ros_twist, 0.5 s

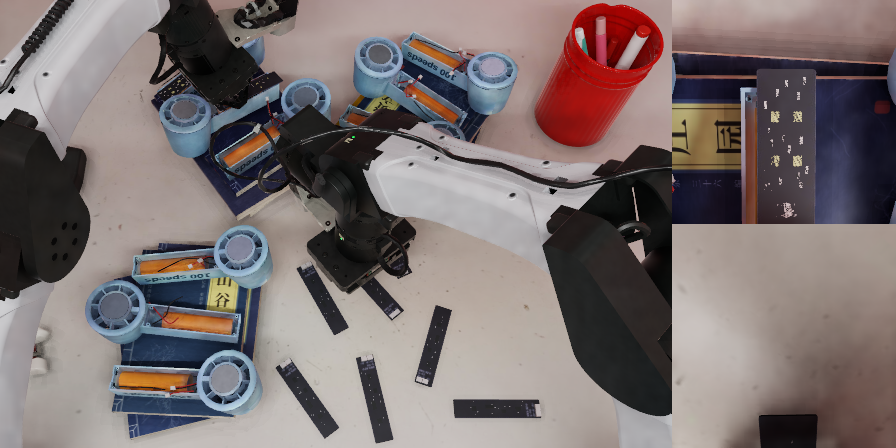R 280 -40 15, -1 0 -100, 62 -79 -1, 38. L 479 107 90, 13 -19 -97, -78 -62 1, 19. Camera -2 -3 711, 44 -2 -90, -2 -100 1

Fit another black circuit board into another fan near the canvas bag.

right_twist: {linear: {x: -0.003, y: -0.001, z: -0.001}, angular: {x: 0.00, y: 0.00, z: 0.00}}
right_gripper: {position: 0.040}
left_twist: {linear: {x: 0.000, y: 0.001, z: 0.000}, angular: {x: 0.00, y: 0.00, z: 0.00}}
left_gripper: {position: 0.000}
